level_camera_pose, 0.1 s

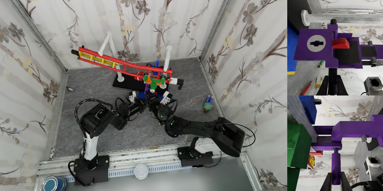R 7 721 434, -45 0 89, 1 100 0, 14. L 17 835 455, 83 0 55, 0 -100 0, 14. Camera 961, -2 86 51, 100 2 0
R502680358455500589501600500014 L504709364583500555500400500014

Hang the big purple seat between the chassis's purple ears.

R502680361456500590501600500000 L504709364583500555500400500000
